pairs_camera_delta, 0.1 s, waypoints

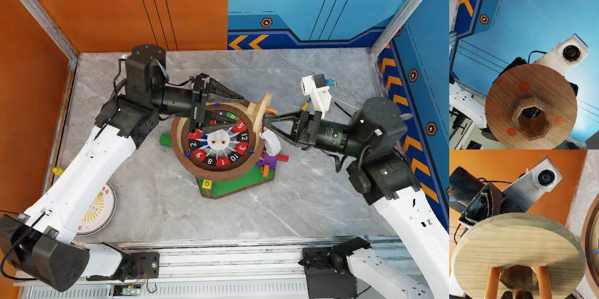R 91 -53 533, -95 -23 19, 17 9 98, 6. L 21 -79 539, 99 13 10, 16 -73 -67, 53. Camera 837, 0 -36 -93

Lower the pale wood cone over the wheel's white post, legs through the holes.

R: position x=+0 y=+0 z=+0 rotation rx=+0.4 ry=+0.1 rz=+0.1 grip=-6 | L: position x=+12 y=-6 z=-1 rotation rx=+1.2 ry=+0.2 rz=-1.6 grip=-1
